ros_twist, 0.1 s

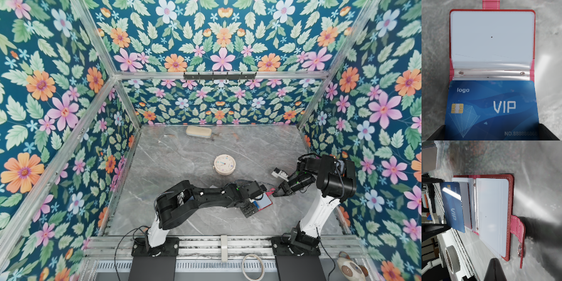R 221 -270 41, -23 77 -59, 25 -54 -80, 0. L 178 -118 48, 20 -38 -90, -90 -44 -1, 84. Camera -110 62 911, 62 0 -78, 0 -100 0

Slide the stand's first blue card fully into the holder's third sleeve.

right_twist: {linear: {x: -0.005, y: 0.006, z: -0.023}, angular: {x: 0.00, y: 0.00, z: 0.00}}
right_gripper: {position: 0.000}
left_twist: {linear: {x: 0.007, y: -0.011, z: -0.003}, angular: {x: 0.00, y: 0.00, z: 0.00}}
left_gripper: {position: 0.064}
